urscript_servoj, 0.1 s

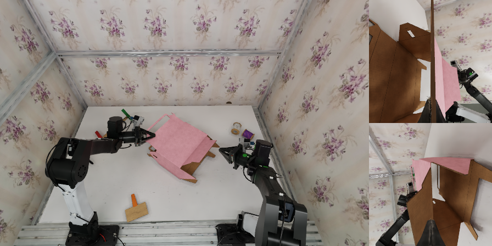R joints -15 69 29 2 -59 58, 306 -237 163, 62 72 -32, -23 -22 -95, 0. L joints -9 112 58 25 66 -50, 408 87 140, 21 -96 -20, -18 -24 95, 3. Camera -141 -57 885, 65 -1 -76, -1 -100 1
servoj([-0.2647, 1.2062, 0.5083, 0.0325, -1.0216, 1.0202]) # right
rq_move(255) # right
servoj([-0.1526, 1.9574, 1.0117, 0.4439, 1.1558, -0.8799]) # left
rq_move(248) # left

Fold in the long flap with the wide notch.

servoj([-0.2330, 1.3100, 0.4941, 0.1094, -0.9055, 1.0221]) # right
servoj([-0.1469, 1.9790, 0.9808, 0.3989, 1.1376, -0.8619]) # left
rq_move(255) # left
